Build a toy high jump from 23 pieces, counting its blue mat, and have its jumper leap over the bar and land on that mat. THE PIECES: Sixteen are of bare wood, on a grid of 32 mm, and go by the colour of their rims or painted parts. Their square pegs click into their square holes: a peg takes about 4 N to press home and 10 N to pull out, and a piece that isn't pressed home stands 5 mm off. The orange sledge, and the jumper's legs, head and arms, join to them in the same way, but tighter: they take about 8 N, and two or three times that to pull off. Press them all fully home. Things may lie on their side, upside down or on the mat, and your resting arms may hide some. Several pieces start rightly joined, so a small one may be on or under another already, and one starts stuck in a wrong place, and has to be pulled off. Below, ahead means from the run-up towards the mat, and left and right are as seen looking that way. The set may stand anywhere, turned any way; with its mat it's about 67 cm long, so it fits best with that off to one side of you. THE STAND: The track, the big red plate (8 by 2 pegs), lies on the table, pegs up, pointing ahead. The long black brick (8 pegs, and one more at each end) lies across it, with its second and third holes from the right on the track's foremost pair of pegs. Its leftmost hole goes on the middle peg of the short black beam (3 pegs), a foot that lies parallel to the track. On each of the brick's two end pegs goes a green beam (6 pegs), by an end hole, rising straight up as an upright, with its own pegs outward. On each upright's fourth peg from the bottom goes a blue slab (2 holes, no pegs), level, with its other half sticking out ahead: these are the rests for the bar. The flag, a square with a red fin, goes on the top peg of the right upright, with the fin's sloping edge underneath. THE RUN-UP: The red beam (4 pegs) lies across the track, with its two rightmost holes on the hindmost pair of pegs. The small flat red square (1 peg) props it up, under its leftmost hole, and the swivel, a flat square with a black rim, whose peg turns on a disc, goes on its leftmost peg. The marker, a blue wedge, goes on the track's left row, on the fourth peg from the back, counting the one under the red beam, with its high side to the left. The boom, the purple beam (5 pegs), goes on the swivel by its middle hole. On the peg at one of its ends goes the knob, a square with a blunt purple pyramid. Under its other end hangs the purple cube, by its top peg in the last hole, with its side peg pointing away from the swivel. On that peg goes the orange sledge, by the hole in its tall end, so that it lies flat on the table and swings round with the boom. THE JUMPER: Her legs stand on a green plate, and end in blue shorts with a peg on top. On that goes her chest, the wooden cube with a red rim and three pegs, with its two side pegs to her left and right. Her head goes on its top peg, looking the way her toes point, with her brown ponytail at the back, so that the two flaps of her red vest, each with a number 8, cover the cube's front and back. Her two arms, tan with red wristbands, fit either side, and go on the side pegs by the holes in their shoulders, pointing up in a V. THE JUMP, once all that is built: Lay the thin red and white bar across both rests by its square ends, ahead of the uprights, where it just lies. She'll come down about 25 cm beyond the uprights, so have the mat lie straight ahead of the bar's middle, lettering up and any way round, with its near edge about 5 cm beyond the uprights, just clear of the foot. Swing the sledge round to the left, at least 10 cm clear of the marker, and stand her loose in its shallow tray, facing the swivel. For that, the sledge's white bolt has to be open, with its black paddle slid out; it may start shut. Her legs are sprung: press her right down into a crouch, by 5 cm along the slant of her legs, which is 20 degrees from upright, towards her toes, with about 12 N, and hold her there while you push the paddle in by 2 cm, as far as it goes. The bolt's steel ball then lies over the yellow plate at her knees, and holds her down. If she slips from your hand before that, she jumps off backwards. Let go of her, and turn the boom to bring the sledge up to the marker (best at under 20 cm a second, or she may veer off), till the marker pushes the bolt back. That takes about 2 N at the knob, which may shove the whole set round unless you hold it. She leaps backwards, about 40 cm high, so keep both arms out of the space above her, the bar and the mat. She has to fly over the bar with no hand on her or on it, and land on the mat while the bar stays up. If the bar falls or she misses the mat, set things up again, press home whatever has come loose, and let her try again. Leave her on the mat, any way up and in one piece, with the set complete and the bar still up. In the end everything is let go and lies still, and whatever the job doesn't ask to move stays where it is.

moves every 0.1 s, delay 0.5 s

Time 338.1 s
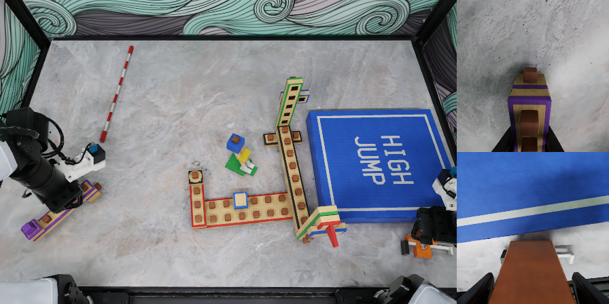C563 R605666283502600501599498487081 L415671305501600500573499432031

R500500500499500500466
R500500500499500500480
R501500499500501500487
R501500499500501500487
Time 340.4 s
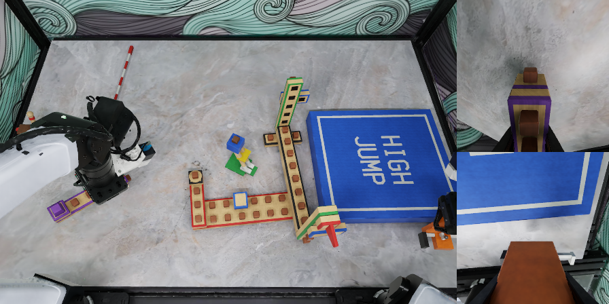C563 R607650285507600498600493498062 L435662310473596508557523421031

R471485521507508512490 L513470505521500509490
R471485523508509512490 L514470506521501508490
R467483526509510514490 L520469504522503506490
R464482526509512516490 L521468504524503505490
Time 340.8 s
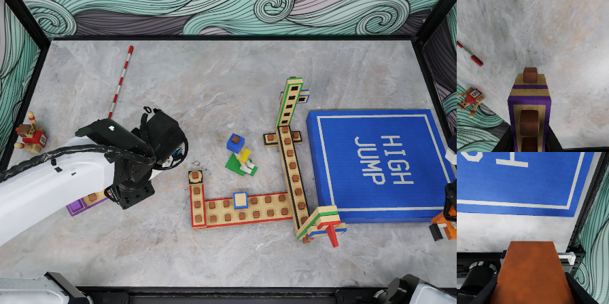C563 R606640289511599496599489512062 L447655310461588526545544422031

R465482524508511515490 L518469504523503504490
R463481523507511517490 L521467502523504502490
R460479523506511519490 L522465501524505501490
R462479521505510518490 L520466502523504500490
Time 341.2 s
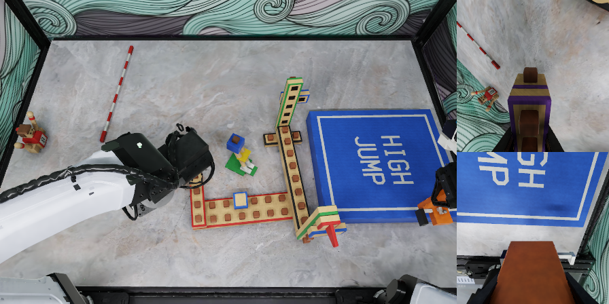C563 R599637294502600501600497507062 L454650309457581540539557427031

R460477520504510519490 L523466499524506498490
R457475518503510520490 L523465498524506497490
R460476516503510519490 L521465498523505497490
R458474515502509520490 L523464495523506495490
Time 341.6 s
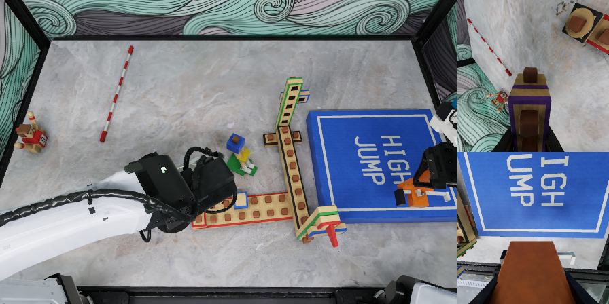C563 R590634301490599507599510499062 L462646307460573555534568434031

R456472514500509522490 L523463494524506493490
R459473513500508520490 L521464494522506493490
R457471511498508521490 L521464493522507492490
R455469509497508522490 L521463493521506491490
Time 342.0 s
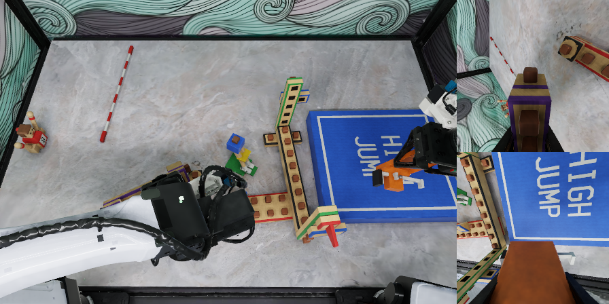C563 R580629307475596512596526491062 L471641303467565569530576442031

R459470508497506521490 L518465494520506492490
R458468506495506521490 L515467496518505493490
R456467504494506522490 L511470499516503494490
R460468503494505520490 L508472501514502495490
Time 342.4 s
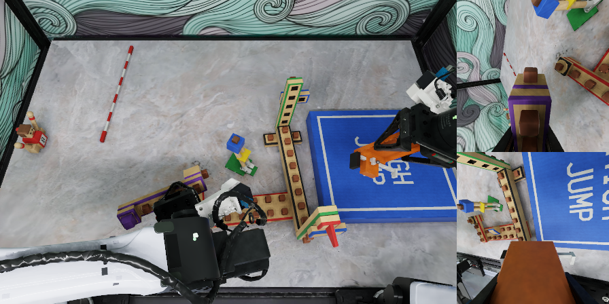C563 R570624311461591513590541484062 L479637299478556579530582451031

R458466500493504521490 L505475502512501496490
R458464499491504522490 L502477504511501497490
R462467499492503520490 L501478505510500498490
R461465496490502521490 L501478505509500498490
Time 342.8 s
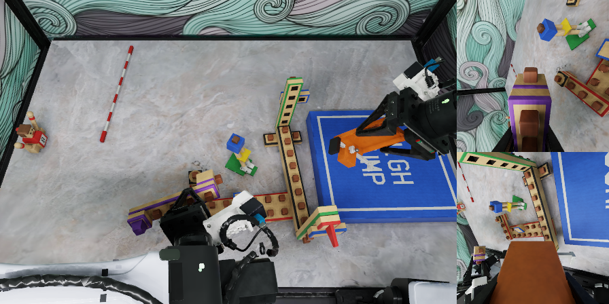C563 R559618314447584512581554477062 L485633294487549586532584457031

R459463495489501522490 L501479505509500498490
R465466495491500519490 L501479505509501498490
R462475495491498520490 L501481504508501499490
R460483496491496521490 L500486503506501499490
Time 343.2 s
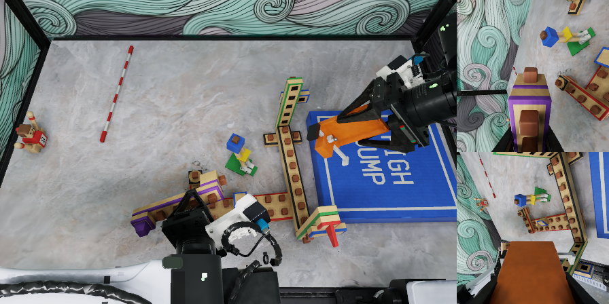C563 R548611315435575509570565470062 L486631294489546588534585460031

R457499497494492522490 L500489502504500499490
R458513499496490522490 L499493502
R464518502499491520490 L499496501
R469515502502491519490
